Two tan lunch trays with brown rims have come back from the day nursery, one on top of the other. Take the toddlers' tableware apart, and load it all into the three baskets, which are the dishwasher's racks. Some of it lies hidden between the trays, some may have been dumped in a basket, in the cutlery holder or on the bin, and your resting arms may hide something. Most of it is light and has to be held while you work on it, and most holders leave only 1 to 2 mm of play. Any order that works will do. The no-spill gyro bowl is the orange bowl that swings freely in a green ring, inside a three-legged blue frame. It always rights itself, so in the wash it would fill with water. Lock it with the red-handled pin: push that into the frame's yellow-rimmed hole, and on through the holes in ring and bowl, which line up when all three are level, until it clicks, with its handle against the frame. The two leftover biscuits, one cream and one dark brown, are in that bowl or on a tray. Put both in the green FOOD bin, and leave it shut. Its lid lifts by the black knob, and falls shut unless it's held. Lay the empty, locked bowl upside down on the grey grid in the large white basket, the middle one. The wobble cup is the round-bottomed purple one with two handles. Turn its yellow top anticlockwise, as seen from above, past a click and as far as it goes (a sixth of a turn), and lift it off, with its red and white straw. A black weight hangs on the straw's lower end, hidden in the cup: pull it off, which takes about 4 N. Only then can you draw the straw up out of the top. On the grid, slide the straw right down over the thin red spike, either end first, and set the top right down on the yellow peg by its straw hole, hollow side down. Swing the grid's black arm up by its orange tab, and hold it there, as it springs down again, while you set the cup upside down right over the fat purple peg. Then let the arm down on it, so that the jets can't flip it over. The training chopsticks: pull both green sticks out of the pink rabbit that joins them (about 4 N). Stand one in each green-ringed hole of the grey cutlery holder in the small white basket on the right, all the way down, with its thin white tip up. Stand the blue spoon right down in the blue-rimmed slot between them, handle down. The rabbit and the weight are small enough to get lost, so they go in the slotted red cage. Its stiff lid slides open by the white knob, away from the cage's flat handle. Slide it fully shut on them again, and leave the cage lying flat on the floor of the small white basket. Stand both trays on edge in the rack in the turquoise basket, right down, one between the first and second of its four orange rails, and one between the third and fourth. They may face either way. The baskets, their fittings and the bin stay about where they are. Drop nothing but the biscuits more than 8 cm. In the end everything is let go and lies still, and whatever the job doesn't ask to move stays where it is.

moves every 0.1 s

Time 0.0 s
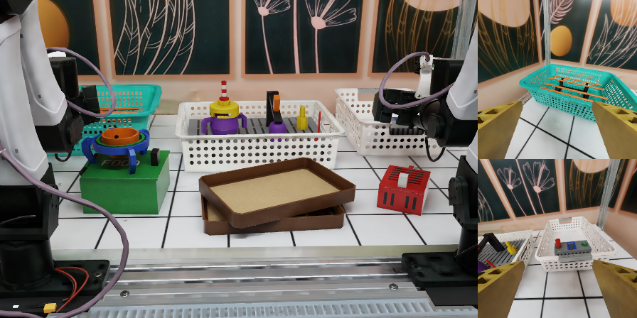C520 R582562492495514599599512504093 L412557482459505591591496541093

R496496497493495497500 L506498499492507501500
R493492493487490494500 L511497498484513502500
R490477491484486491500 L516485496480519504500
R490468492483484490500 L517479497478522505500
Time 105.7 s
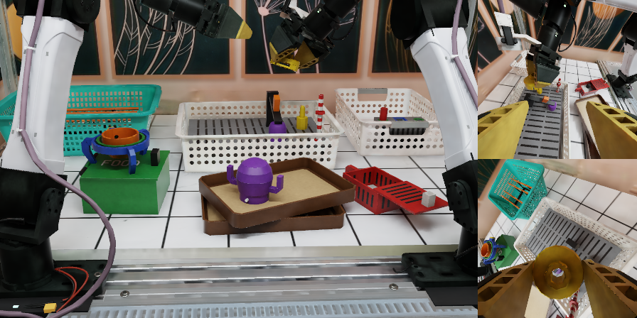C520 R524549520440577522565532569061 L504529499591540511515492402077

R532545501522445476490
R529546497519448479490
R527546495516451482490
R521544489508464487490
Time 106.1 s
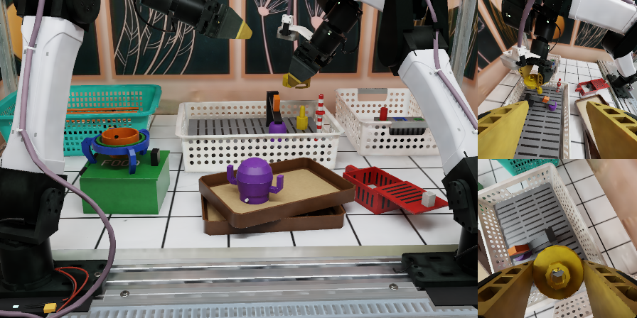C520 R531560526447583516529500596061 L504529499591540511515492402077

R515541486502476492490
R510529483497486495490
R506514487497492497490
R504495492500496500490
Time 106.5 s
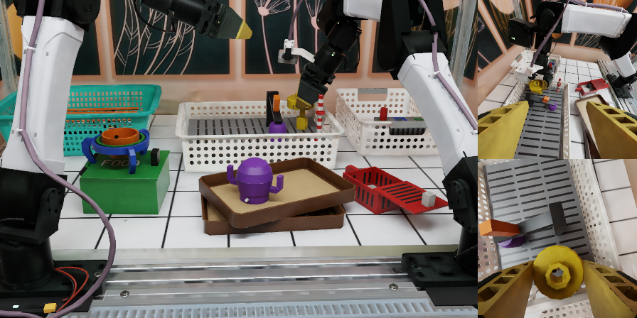C520 R533571524450586509515498599061 L504529499591540511515492402077

R504494492
R504495491
R504495490497499500490
R504496489497500500490
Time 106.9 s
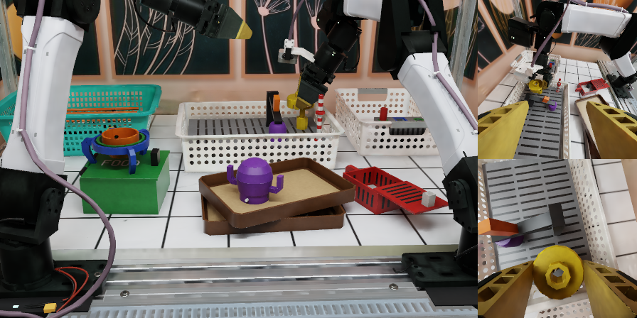C520 R533571524450586509513497599061 L504529499591540511515492402077

R504495490497500500490
R503494492
R501491496
R499492496
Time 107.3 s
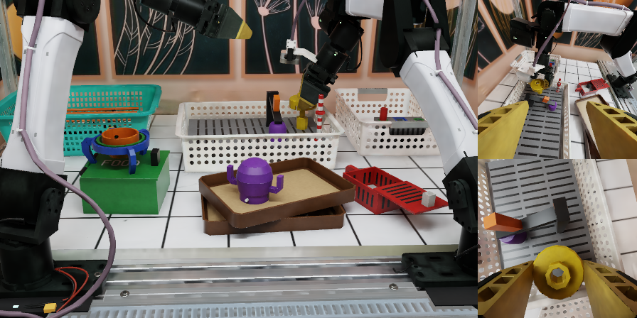C520 R534570523451587508513498599061 L504529499591540511515492402077

R499495497
R499499497
R498502498
R498502499
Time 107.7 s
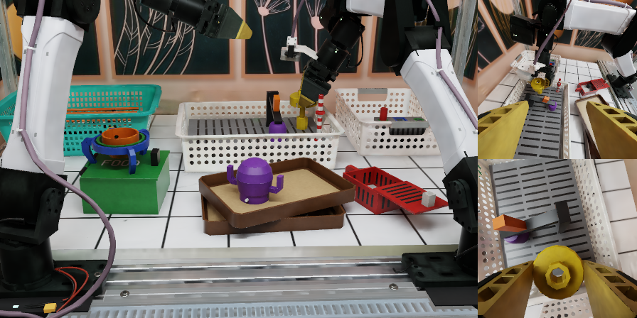C520 R534569522451587508513498599061 L504529499591540511515492402077

R498502499
R499502500
R498502499
R499502500
R499502500
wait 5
R499505499499500500490
R499508499498500500490
R499510498497500500490
R498512498497499499490
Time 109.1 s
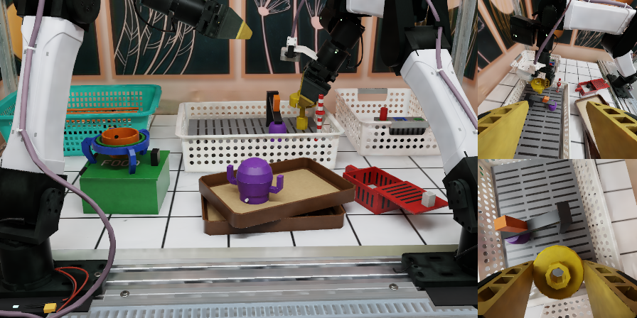C520 R534569522450586508513499599061 L504529499591540511515492402077

R498515498496499499490
R498517498496499499490
R498520499496500499490
R498520500496500499490
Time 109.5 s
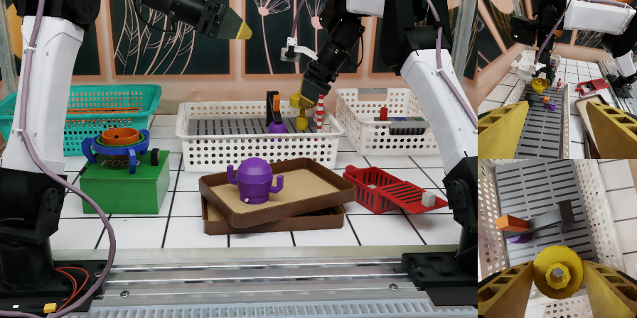C520 R534569521450587507513500599061 L504529499591540511515492402077

R499521500496500499490
R499521500496500499490
R499524500495500499490
R499527500495500499490
R499527500495500499490
R499529500494499499490
R498529501494499499490
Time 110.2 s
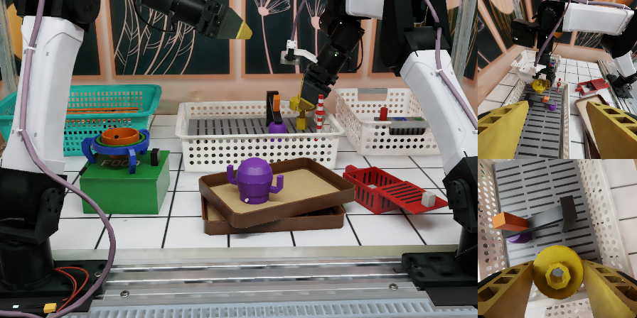C520 R534572521450587505513502599061 L504529499591540511515492402077

R498528501495500499490
R498524500498500499490
R499522500501500499490
R500522500502500499490
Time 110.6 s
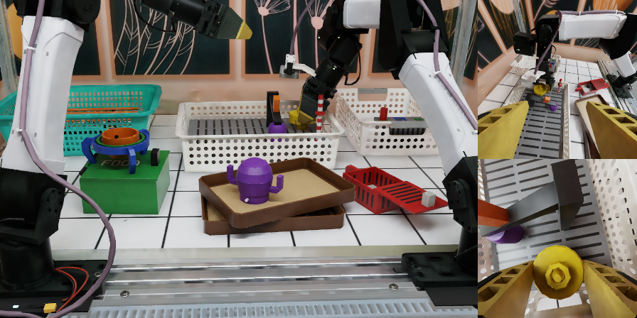C520 R534579520450587502513506599061 L504529499591540511515492402077

R500510503506500500490
R499506506508500500490
R499506506507500500490
R499505506505500500490
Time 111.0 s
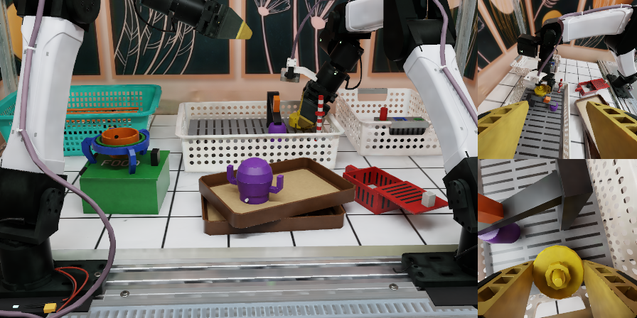C520 R534580520449586505513502599061 L504529499591540511515492402077

R499505505503500499490
R500505504
R500505504
R500505504
R500505504
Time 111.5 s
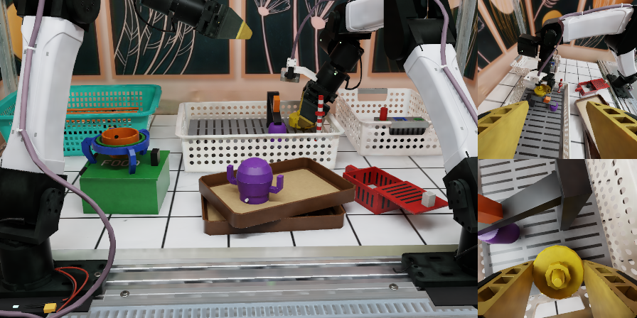C520 R534580520449586506513501599061 L504529499591540511515492402077

R500505503
R500505503
R500505502
R500505502
R501502502
R502500501500501500490
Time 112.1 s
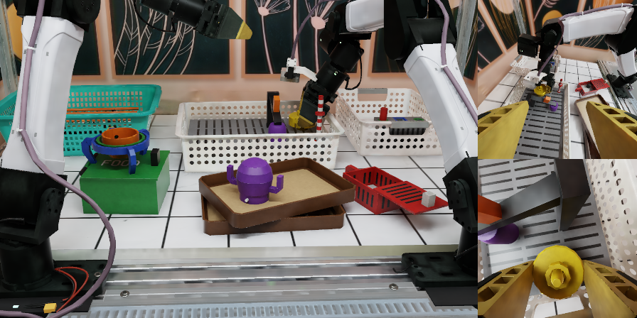C520 R534580521449586507513500599061 L504529499591540511515492402077

R502500501499501500515
R502500501499500500515
R502500501499500500512
hold
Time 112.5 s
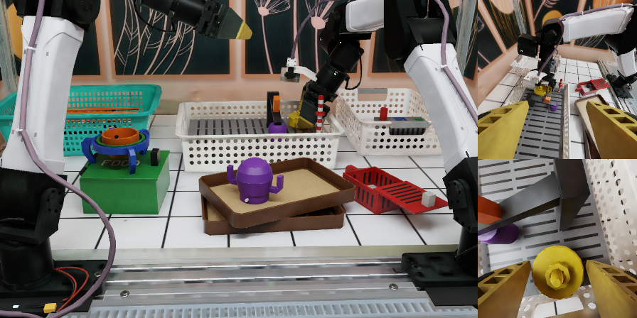C520 R534580521449586507513500599075 L504529499591540511515492402077

hold
hold
R500488501502500500500
R500477502505500501500
R500461500508500502500
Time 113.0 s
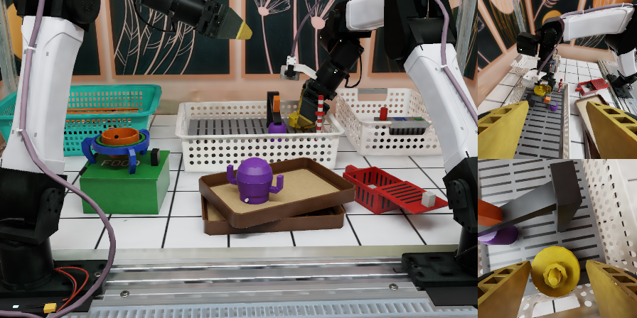C520 R534579521449586508513499599075 L504529499591540511515492402077

R501443501512500503500
R497423491514502504500
R493411481514504505500
R487435453506504505500
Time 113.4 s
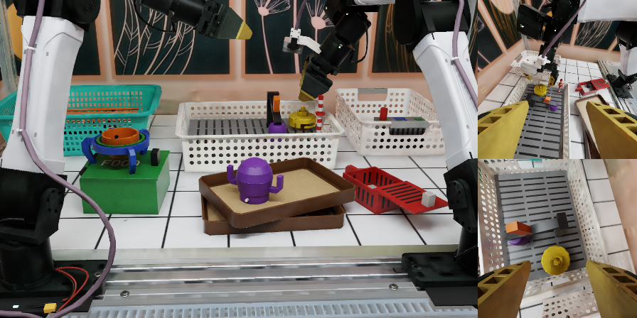C520 R533561519446582518515488598075 L504529499591540511515492402077

R480465432497503505500
R477495417494498504500
R477506419497495504500
R478508422498496505500
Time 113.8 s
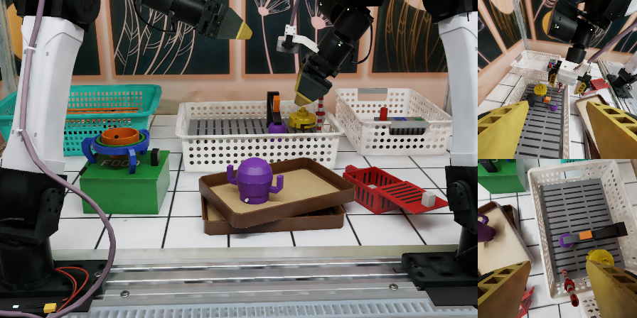C520 R528560494446584510512496599075 L504529499591540511515492402077

R476504425499498506500
R471504427500498507500
R469506427499498508500
R470510429499496509500
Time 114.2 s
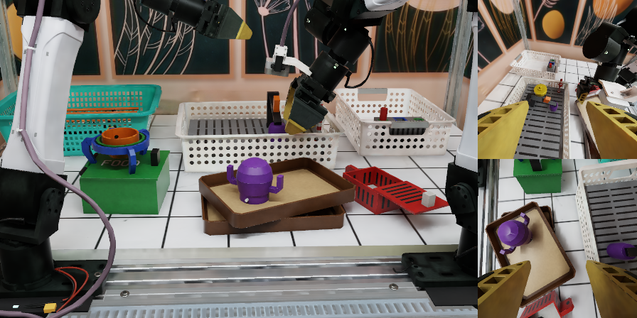C520 R520566463444583501504502600075 L504529499591540511515492402077

R471512431500495511500
R477510445501495510500
R480507458503494510500
R485499482504497509500
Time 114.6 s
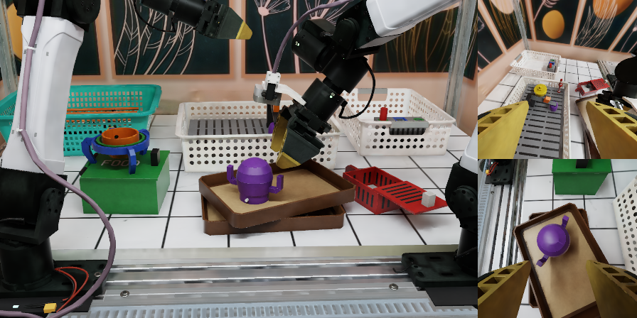C520 R515572444441580495496504600075 L504529499591540511515492402077

R490495494503499507500
R493492500503501506500
R495492500502501505500
R496493499501500505500
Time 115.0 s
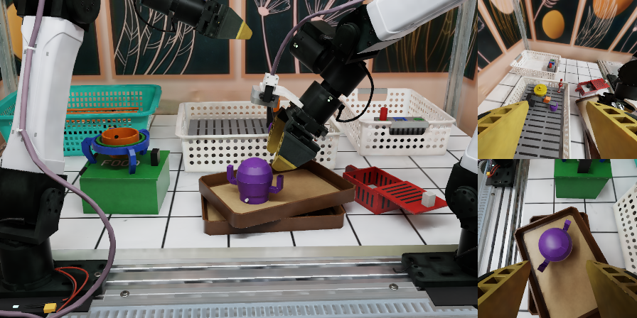C520 R513572444439579496496502600075 L504529499591540511515492402077

R497494498501500504500
R498495497501500504500
R499497498
R499498498
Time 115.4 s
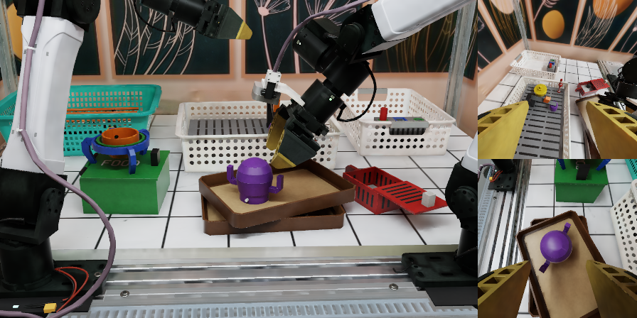C520 R513571443436577497496501600075 L504529499591540511515492402077

hold
hold
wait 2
R496505500
R492509499
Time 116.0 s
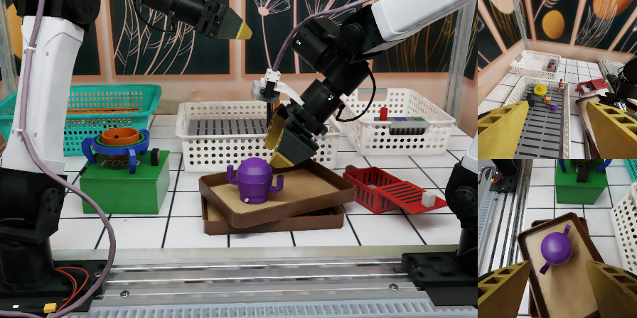C520 R512570443435576497496500600075 L504529499591540511515492402077

R490513499
R490516500
R491519503499502498500
R491520504499503498500
